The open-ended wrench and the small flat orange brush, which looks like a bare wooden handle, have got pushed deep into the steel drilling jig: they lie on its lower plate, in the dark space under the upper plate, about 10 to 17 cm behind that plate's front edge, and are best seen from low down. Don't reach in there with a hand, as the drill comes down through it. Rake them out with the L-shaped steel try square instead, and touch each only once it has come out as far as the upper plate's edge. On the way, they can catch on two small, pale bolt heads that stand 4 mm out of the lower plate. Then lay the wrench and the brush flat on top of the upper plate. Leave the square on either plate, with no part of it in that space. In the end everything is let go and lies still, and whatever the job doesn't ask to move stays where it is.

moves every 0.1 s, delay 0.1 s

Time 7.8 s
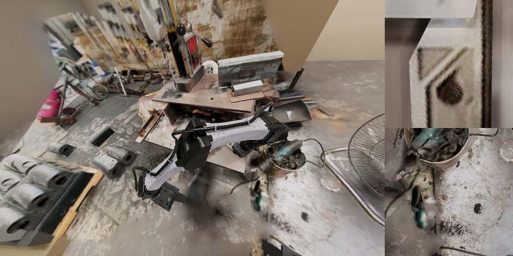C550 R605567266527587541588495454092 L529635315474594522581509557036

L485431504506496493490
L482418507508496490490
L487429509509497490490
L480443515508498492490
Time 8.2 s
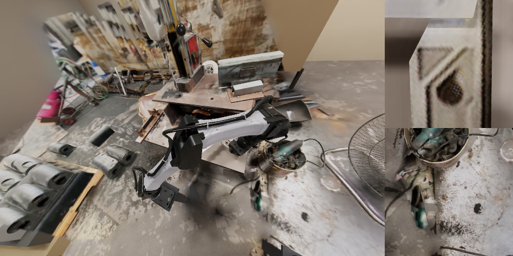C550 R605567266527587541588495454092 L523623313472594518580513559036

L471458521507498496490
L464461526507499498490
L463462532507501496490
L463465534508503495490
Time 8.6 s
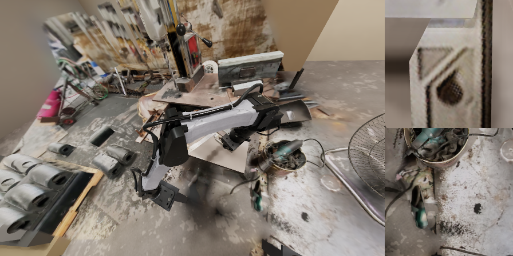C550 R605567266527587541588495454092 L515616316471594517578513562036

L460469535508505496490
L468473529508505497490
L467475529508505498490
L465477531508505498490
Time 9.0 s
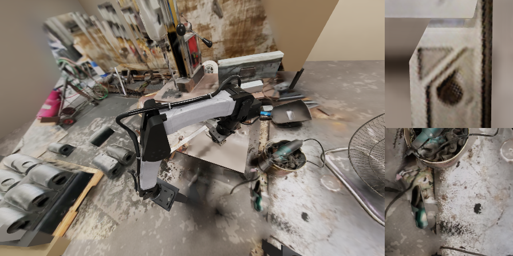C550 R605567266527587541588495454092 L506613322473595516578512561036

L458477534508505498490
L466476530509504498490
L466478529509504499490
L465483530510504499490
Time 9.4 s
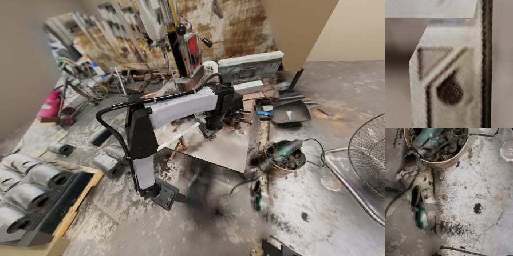C550 R605567266527587541588495454092 L495613330475596515580512559036

L459486533509503499490
L467483527509503500490
L471490525510502500490
L473500525510501499490
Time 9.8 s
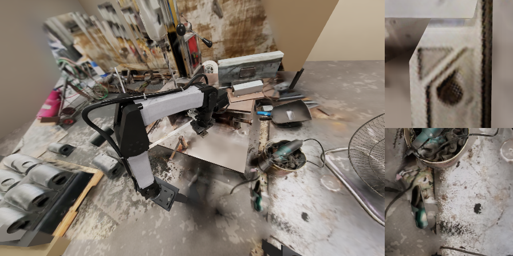C550 R605567266527587541588495454092 L487615337476596515581511558036

L470505525509500500490
L471510523509499501490
L479512518509499500490
L484510513509500501490
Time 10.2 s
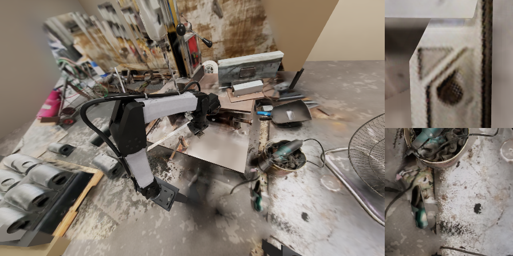C550 R605567266527587541588495454092 L481623342477596516580509559036

L486508511508499502490
L488506510508499502490
L488506510508499502490
L488507509507499503490
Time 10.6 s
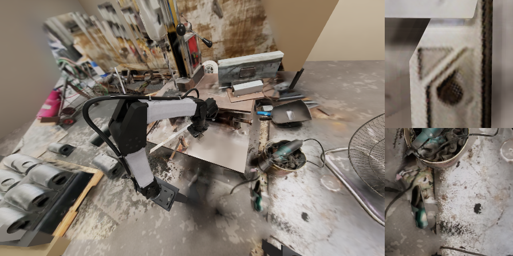C550 R605567266527587541588495454092 L480630344480596518580506559036

L488503509506499504490
L488502508506499504490
L489501509507499503490
L489501509507499503490
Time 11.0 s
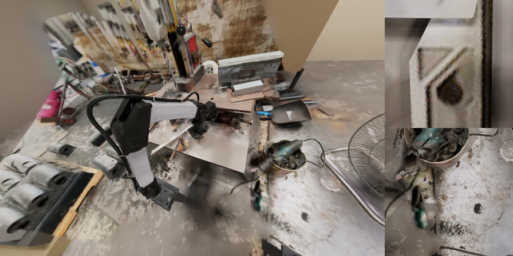C550 R605567266527587541588495454092 L480634344480596518580506559036

L489502508506499504490
L489503507505499504490
L489503506505499504490
L489504506505499504490
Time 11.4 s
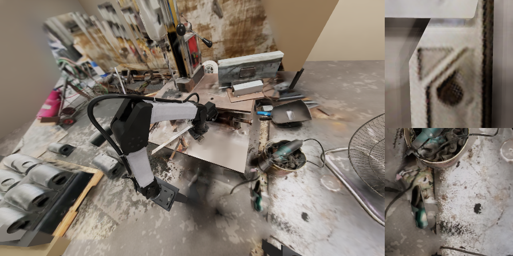C550 R605567266527587541588495454092 L480635344480596520580504559036

L489503505505499504490
L488502505504499504490
L489502505504499504490
L489502504504499504490
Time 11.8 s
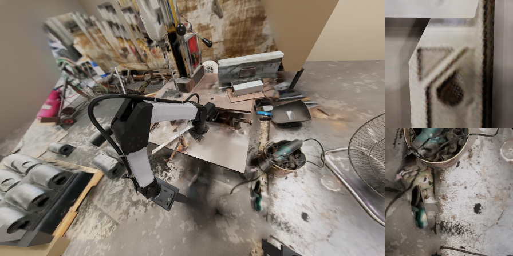C550 R605567266527587541588495454092 L480635345480596521580504559036

L489502504504499504490
L489501504503499503490
L490500503502499503490
L490500503502499503490
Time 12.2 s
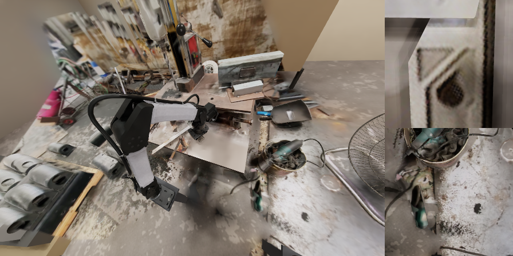C550 R605567266527587541588495454092 L479636345480595522580503559036

L490500503502499503490
L493498502502499503490
L497497501502498503490
L497497501502499503533
L497497502502499503533
L498494503503499502526
L502493502
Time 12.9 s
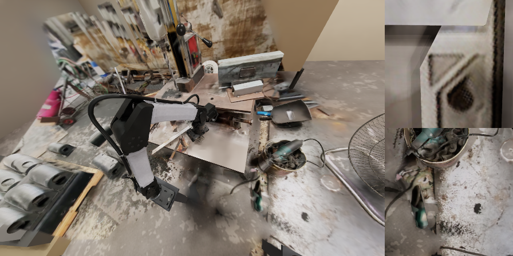C550 R605567266527587541588495454092 L478636345477595522580505559067

L502482502
L503471502
L504455505503501499500
L509441511505503497500
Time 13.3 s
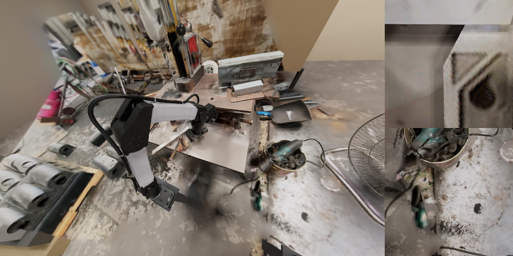C550 R605567266527587541588495454092 L476635343474594520580510559067

L503434515508511496500
L495432517510519496500
L482442517512529497500
L473455515512536499500
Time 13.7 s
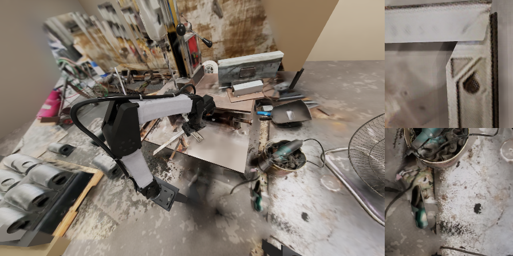C550 R605567266527587541588495454092 L474621345475594523586510551067

L465469508512541502500
L463476505511543504500
L466478503511544503500
L470478502511546501500
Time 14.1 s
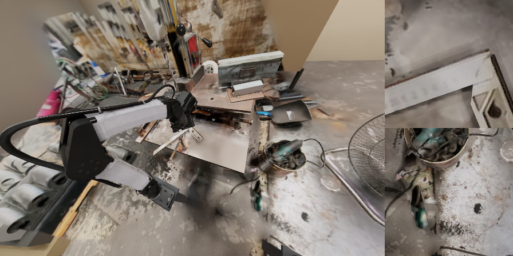C550 R605567266527587541588495454092 L461615348488590541598504519067

L475484494512548498500
L479489486513549496500
L482495476516551493495
L485498471519553491495
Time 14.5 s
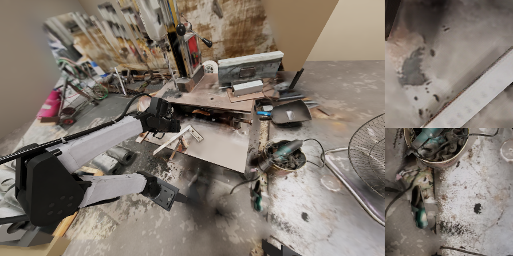C550 R605567266527587541588495454092 L445614347507585552598502483067

L484498469523554492493
L485496471527555493495
L481495475530553496494
L477497477533551499500
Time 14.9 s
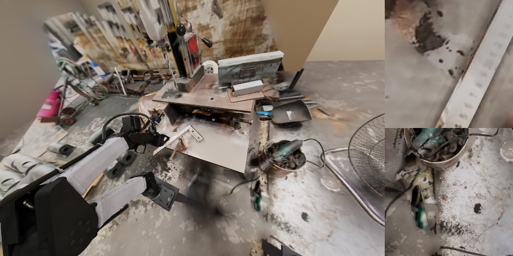C550 R605567266527587541588495454092 L431620338530579554588499453059

L475501480527542496495
L469504481521533493500
L471494494520523494500
L475487508522515499500
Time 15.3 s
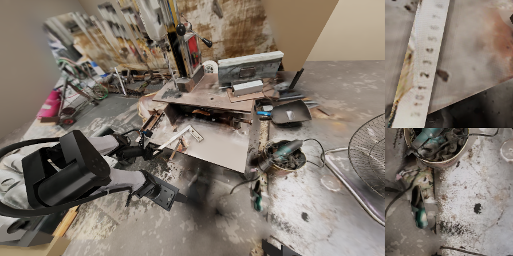C550 R605567266527587541588495454092 L420629324559569541567486427053

L485484514520510504500
L492484514516506504500
L494484514512503503500
L495485513510501501500
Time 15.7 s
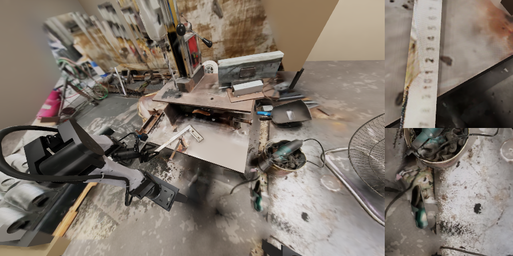C550 R605567266527587541588495454092 L416630324564565541558494419053

L495485513508500501500
L495485513508499500500
L496487511506499500500
L498491506504500500500
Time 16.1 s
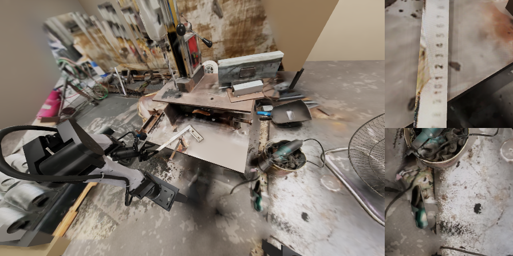C550 R605567266527587541588495454092 L415628326564563544558498418053

L499494504503500501500
L500497502
hold
hold
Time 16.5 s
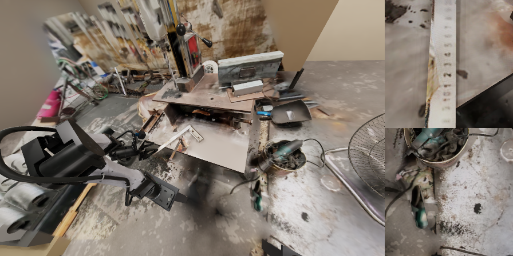C550 R605567266527587541588495454092 L415626328564562546558501419053

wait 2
L500503500
L500504500501501499500
L499512500502501498494
L498520500503502497494
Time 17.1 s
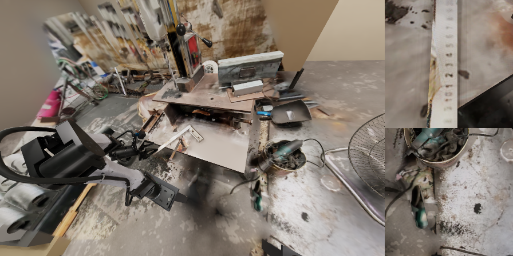C550 R605567266527587541588495454092 L415626328564561547558502418051

L499526499502502495494
L501526496501502494500
L503522495501501495500
L504519494500501495500
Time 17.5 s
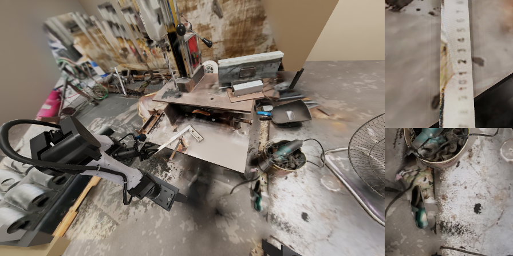C550 R605567266527587541588495454092 L413632330565559548557504418044

L505517494499500495500
L506516493498500495500
L506514493498500495500
L506514492498500495500
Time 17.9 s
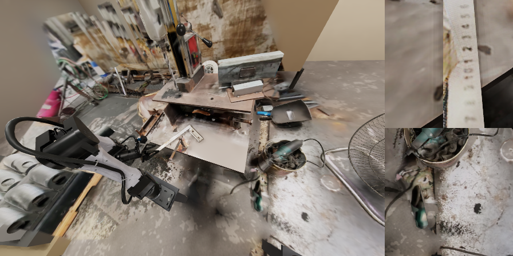C550 R605567266527587541588495454092 L412637330567557548556505417044

L506512493498500496500
L505511493498500496500
L506511493497500496500
L506510493497499496500
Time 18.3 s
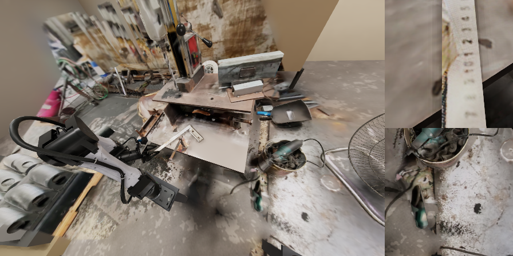C550 R605567266527587541588495454092 L412639330567556548556504417044

L505508493498499496500
L506506493497499496500
L506506493497500496500
L506506493498500497500
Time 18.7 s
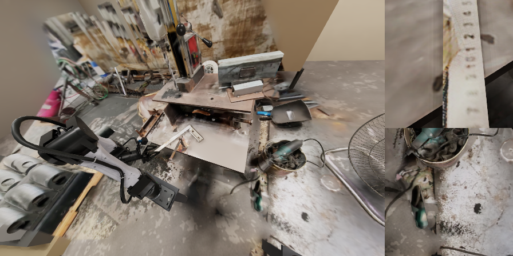C550 R605567266527587541588495454092 L411640330568555549556504417044

L506506494498500497500
L506504494498500497500
L504503496
L501502498
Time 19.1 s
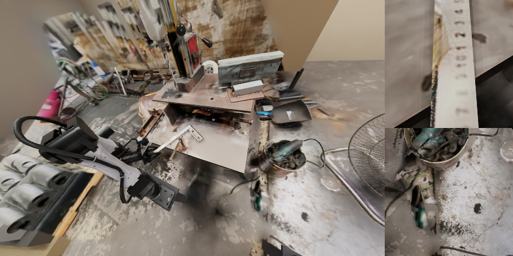C550 R605567266527587541588495454092 L413641329569555548556501417044

hold
hold
hold
hold
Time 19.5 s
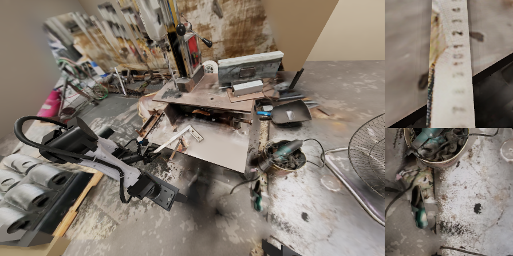C550 R605567266527587541588495454092 L413641329569554548556501417044

L500500500500500500460
L500500500500500500460
L500500500500500500477
L500500500500500500476
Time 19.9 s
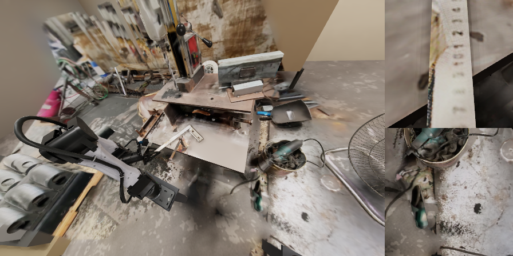C550 R605567266527587541588495454092 L413641328569554548556501417025

L500500500500500500476
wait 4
L501498500499499500490
L501496500
L502487502497496498490
L504477504496494497490
L509465510493490495490
L514457516491486493490
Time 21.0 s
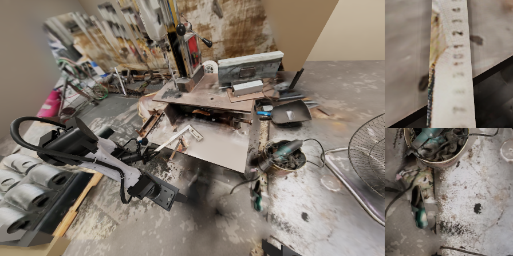C550 R605567266527587541588495454092 L413639328567556548559499419025

L522460524490481491490
L526465531490477489490
L523474522489480485490
L524479521489480484490
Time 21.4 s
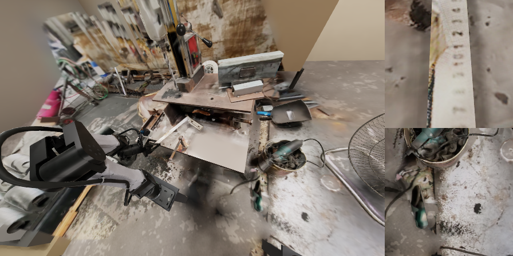C550 R605567266527587541588495454092 L417630335559560555567503426025

L524484528494480489490
L523483526496482491490
L523485525495482490490
L523488529498482492490
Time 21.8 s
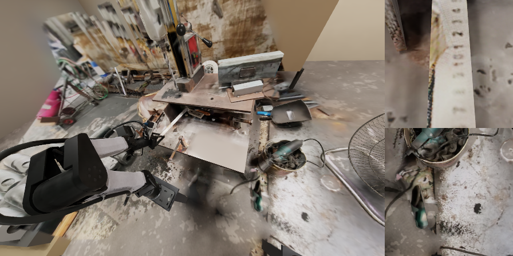C550 R605567266527587541588495454092 L425626345551557564579499438025

L521489528500484495490
L521490528500484495490
L522491530502484496490
L520492530502485497490
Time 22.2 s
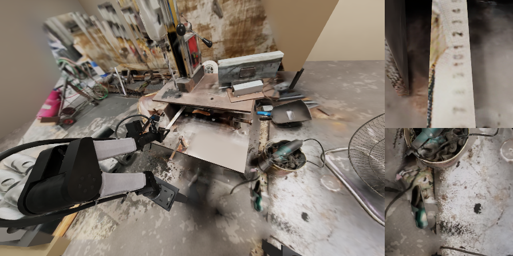C550 R605567266527587541588495454092 L433623354544553572585501447025

L520496527501486496490
L517494527503486497490
L517490527504488497490
L512487525504490498490
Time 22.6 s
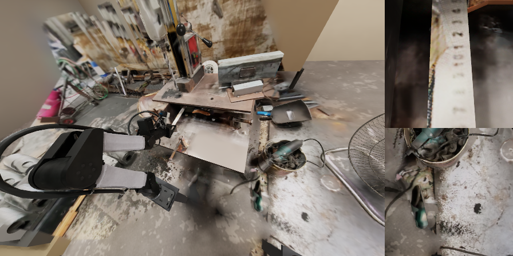C550 R605567266527587541588495454092 L442625361539552576589500454025

L510482524506492498490
L510475526509494498490
L512471526510496498490
L512473524509497498490
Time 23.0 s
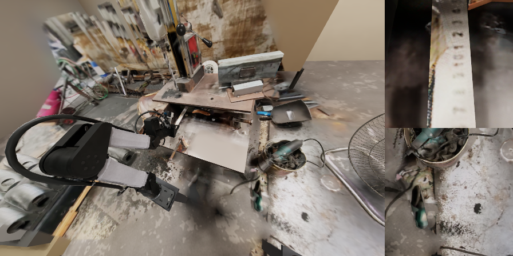C550 R605567266527587541588495454092 L445628362535554576591500458025

L511474522509497498490
L510474522509497497490
L508473521508497497490
L509473521508498497490
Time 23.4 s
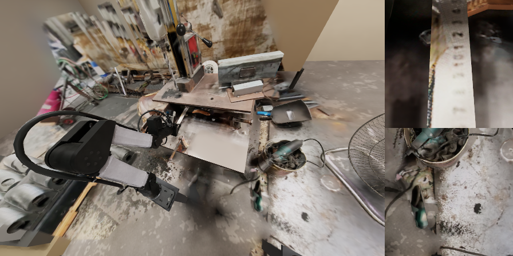C550 R605567266527587541588495454092 L448628364535553577591501458025

L510472520509499497490
L509474518508499498490
L507474517508498498490
L506474518508498498490
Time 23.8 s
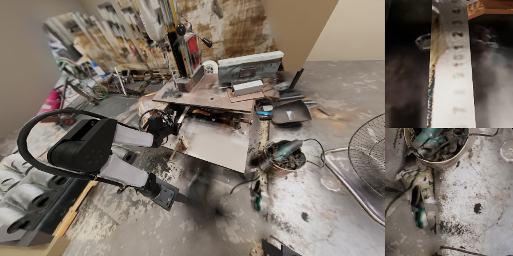C550 R605567266527587541588495454092 L449628365536553577591501458025

L505474518508498497490
L505474518508498497490
L505473517508498497490
L504477514507498498490
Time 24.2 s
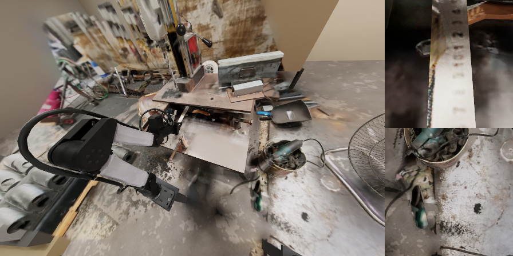C550 R605567266527587541588495454092 L450626367536551578591501458025

L502486508504498499490
L500492503
L499493502
L500494501
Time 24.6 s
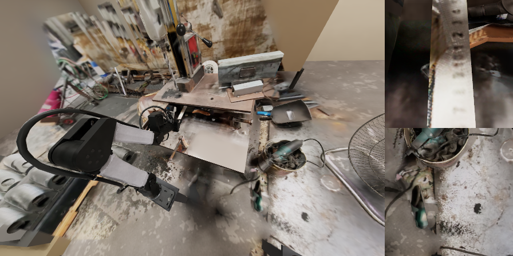C550 R605567266527587541588495454092 L451623369535548580591501459025

L500494501
L500495501
L500497500
L500499500
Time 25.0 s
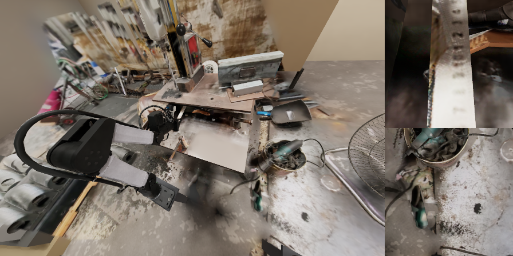C550 R605567266527587541588495454092 L451622370535547581592502460025

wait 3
L501503499
L502506499498500500490
L506515499496500502490
L509523499493499503490
L508530501491498504490
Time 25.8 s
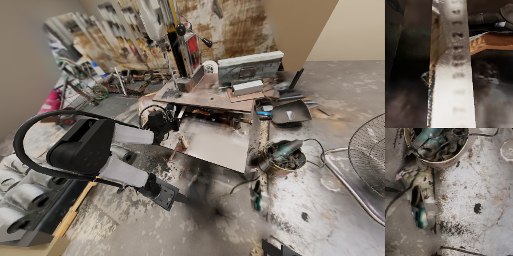C550 R605567266527587541588495454092 L452622370535547581591502459025

L505535502490497504490
L501533504491497504490
L500529505492498503490
L500522503494498502490
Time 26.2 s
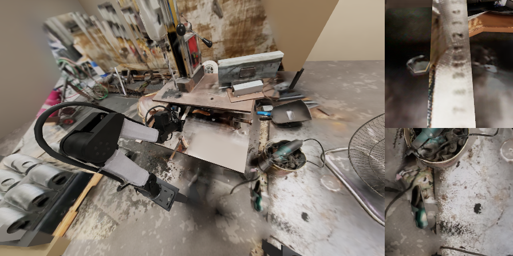C550 R605567266527587541588495454092 L454628371533553578592503460025

L500521501494499502490
L500521499495499502490
L499522498495499502490
L499523497495499502490
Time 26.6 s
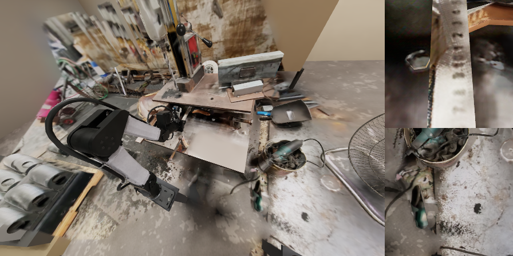C550 R605567266527587541588495454092 L455631372532556577592502460025

L499521498496499501490
L499520498496499501490
L499518498496500501490
L499516498497500501490
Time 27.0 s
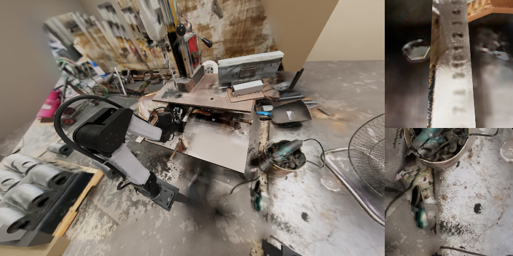C550 R605567266527587541588495454092 L455634372531557576592502461025

L500514498
L499512498
L499513497497500501490
L499513497497500501490
